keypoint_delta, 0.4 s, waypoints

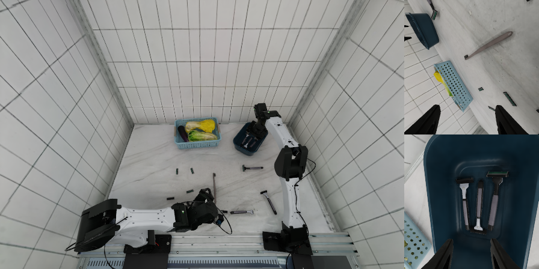R 300 780 666, -6 94 34, 77 26 -58, 45. L 7 782 296, 28 59 76, -50 76 -41, 61. Camera 892, -1 76 65, 100 1 0

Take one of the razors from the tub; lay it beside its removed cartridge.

R508502507497494510501501503
